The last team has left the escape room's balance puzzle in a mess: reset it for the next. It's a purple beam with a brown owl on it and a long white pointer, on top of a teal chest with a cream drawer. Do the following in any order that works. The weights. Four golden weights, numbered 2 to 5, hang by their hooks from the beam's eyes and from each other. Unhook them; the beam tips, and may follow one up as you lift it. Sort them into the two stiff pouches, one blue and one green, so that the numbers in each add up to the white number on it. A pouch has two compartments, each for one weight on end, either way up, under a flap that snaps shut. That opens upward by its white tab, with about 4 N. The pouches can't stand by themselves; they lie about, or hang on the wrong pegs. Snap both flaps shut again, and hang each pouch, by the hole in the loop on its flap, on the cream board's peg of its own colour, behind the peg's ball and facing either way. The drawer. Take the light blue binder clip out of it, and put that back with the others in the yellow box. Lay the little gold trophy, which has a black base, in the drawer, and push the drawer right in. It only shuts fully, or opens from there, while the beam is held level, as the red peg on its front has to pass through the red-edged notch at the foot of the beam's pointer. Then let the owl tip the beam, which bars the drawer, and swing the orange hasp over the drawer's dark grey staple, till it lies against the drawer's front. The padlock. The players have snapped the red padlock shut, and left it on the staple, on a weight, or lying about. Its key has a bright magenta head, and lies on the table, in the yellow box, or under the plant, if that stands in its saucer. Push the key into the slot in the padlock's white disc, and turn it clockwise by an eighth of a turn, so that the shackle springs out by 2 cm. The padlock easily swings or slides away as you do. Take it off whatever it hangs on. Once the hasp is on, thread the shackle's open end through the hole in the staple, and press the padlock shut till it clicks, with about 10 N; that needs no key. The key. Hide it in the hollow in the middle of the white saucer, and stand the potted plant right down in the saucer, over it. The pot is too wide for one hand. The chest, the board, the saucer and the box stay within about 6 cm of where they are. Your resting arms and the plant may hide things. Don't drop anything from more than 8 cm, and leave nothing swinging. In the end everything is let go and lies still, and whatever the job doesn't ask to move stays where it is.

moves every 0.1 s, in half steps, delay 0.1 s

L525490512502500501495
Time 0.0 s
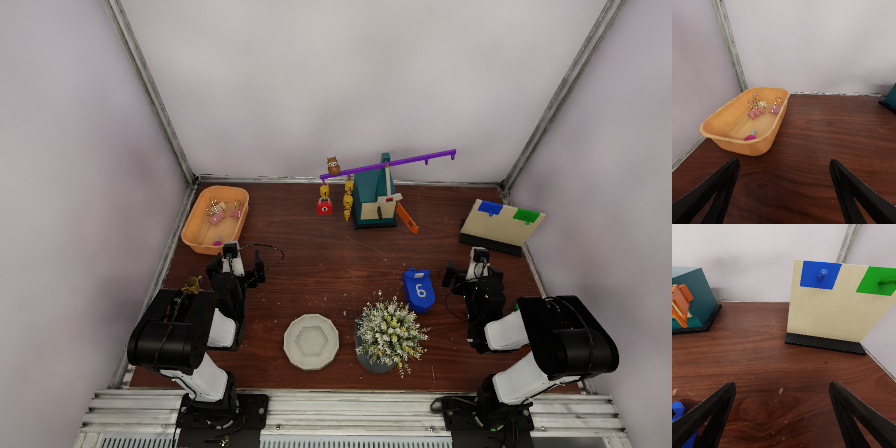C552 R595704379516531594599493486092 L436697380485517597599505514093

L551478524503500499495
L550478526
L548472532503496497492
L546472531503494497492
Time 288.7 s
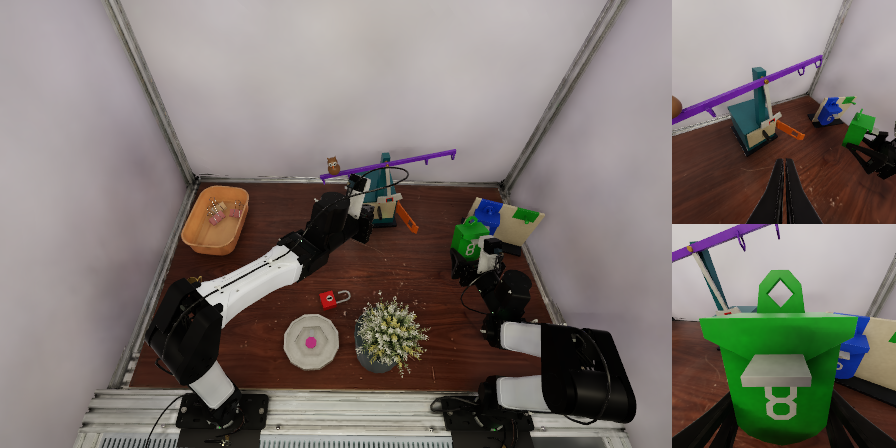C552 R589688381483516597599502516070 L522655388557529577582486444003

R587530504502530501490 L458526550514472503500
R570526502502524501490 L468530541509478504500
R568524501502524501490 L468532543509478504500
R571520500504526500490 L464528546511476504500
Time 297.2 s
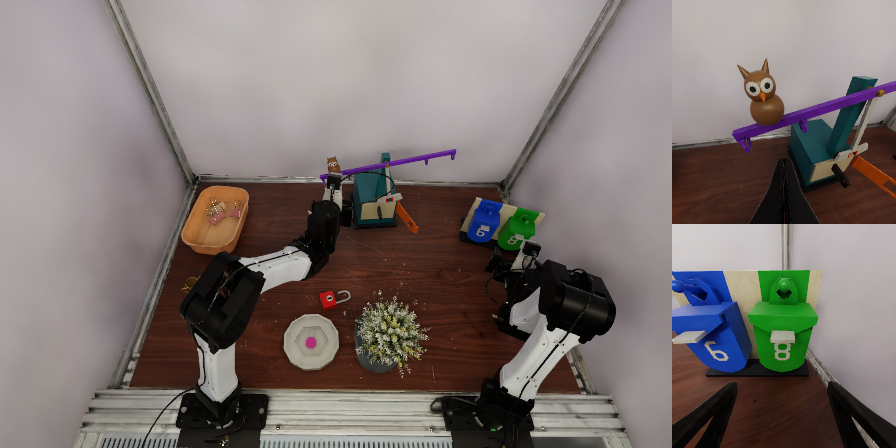C552 R630701388531520593595499468088 L503666411516509598599501484000

R435478496470488479494
R434510499467492487491
R435516502471494493492
R420502511476492495500
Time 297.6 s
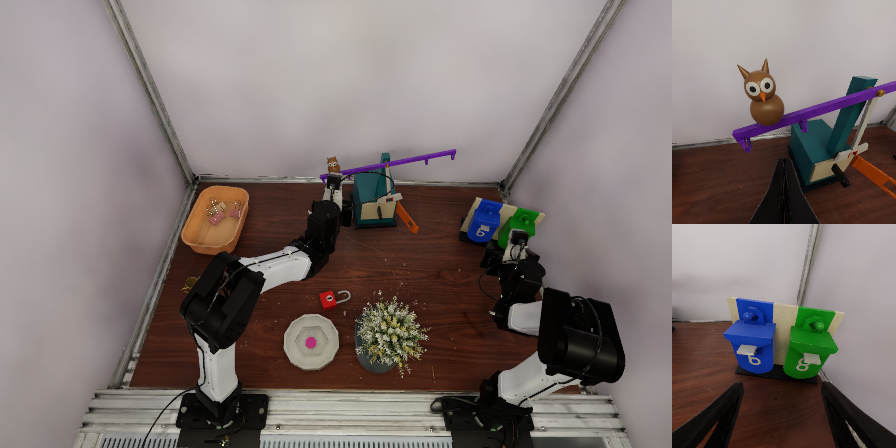C552 R619694387526525593596487476075 L503666411516509598599501484000

R446486511487496495500
R449472514493496497493
R444474516494496500493
R423470521495494502500
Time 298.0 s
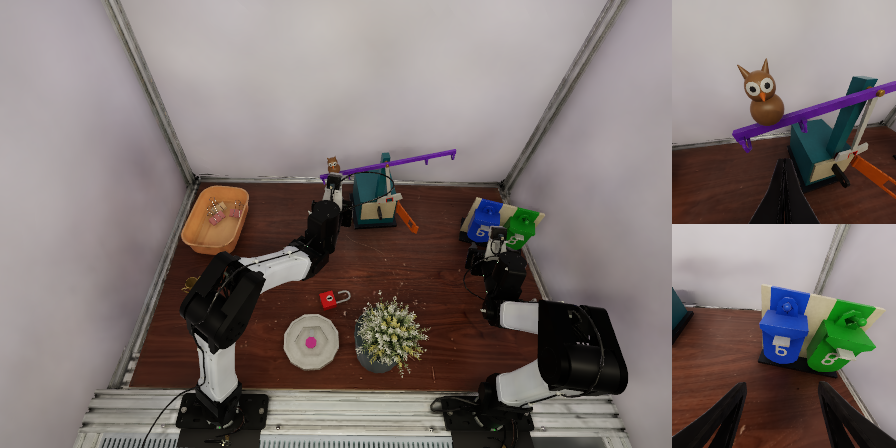C552 R607695389522533592597484482069 L503666411516509598599501484000

R443468518
R448466518499498504493
R443466518499498504493
R422460523500496506500
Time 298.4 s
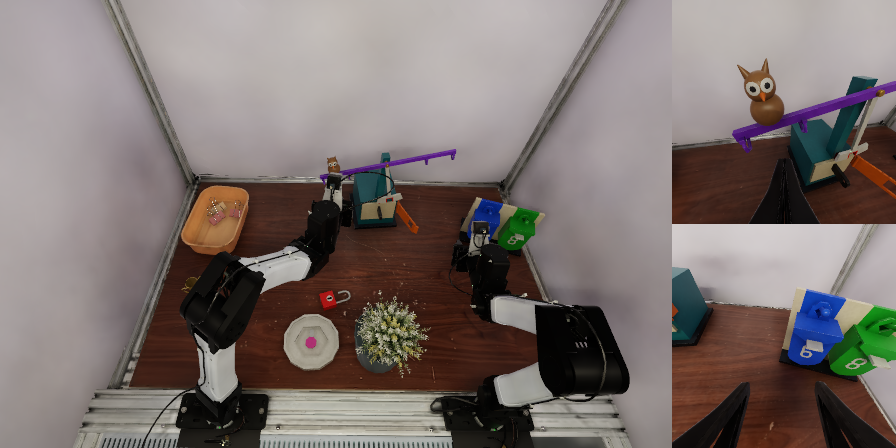C552 R596695391517538591598484488062 L503666411516509598599501484000

R439462519502496505500
R444466516500498506493
R441470518498498506493
R422466523498496506500
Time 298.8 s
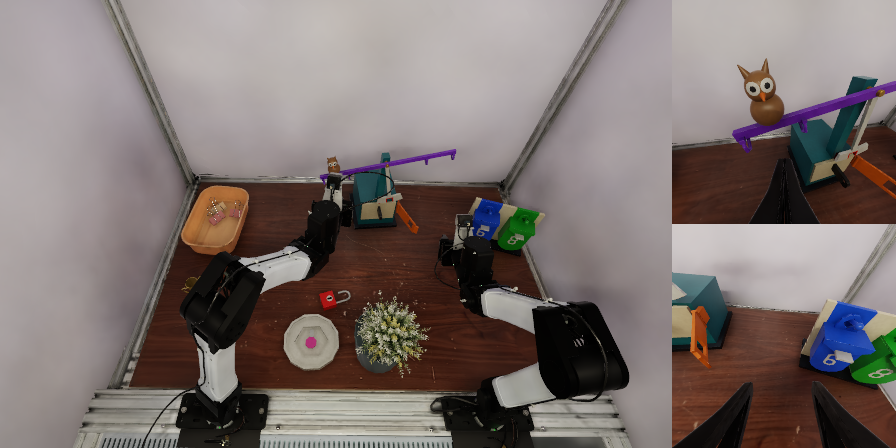C552 R585692394513540591599486492056 L503666411516509598599501484000

R439474519498496506500
R444482516496498505493
R439486517493498506493
R418480521493494506500
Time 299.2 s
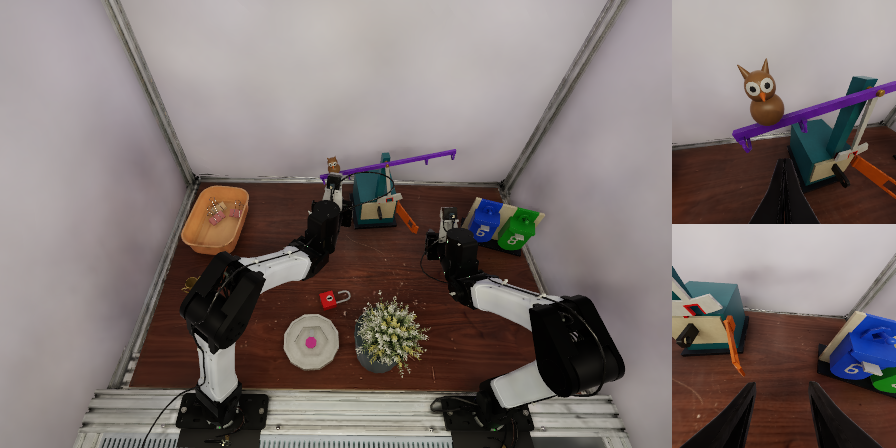C552 R574689396508541591599488496050 L503666411516509598599501484000

R437478518498496506500
R441484519498496506493
R438494521498498506493
R418494528500494506500
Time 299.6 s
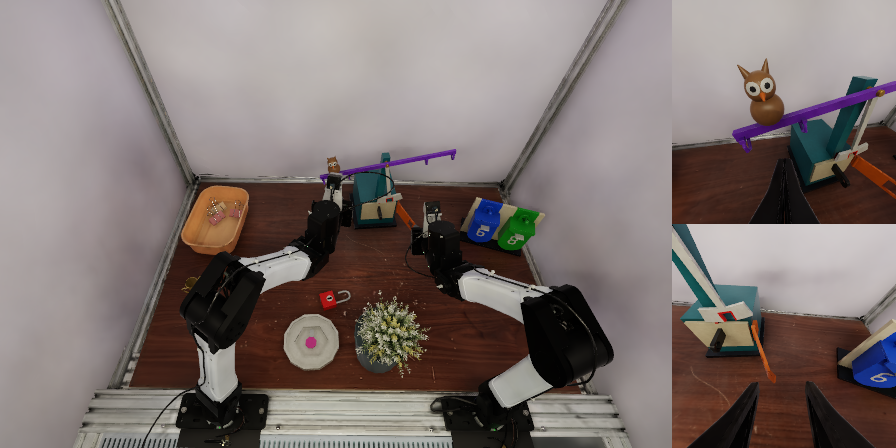C552 R563689399504544590600490501044 L503666411516509598599501484000

R435488522501496507500
R441494524505496509493
R441500528509496510493
R433506534512494509500
